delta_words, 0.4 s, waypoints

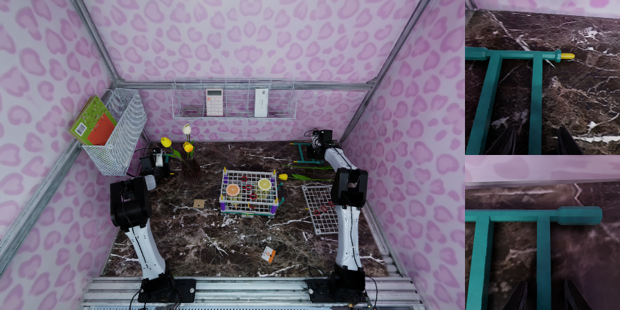R 433 871 723, 3 80 60, 100 -1 -4, 34. L -370 847 618, -5 62 78, 100 0 6, 39. Camera 886, -1 77 63, 100 1 0

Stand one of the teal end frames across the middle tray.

R up 1 tipaway 0 close 34 L right 0 tipaway 0 close 1
